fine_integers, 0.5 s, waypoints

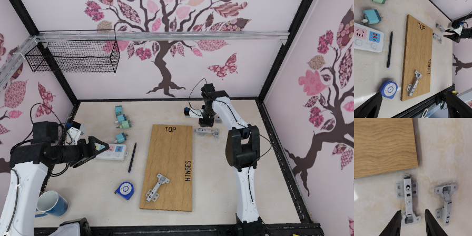R 497 -190 90, 23 13 -96, 96 -21 20, 34. L 253 238 245, 46 -58 -67, 2 -75 66, 90. Camera -118 -52 883, 63 0 -77, -2 -100 -1
49695,-19029,9039,23788,19470,4097,3426,25303,23820,24477,23714,2409,5715,8951

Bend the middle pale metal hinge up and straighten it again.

50492,-19755,7111,24170,18897,3730,3362,25306,23821,24485,23714,2408,5718,8972
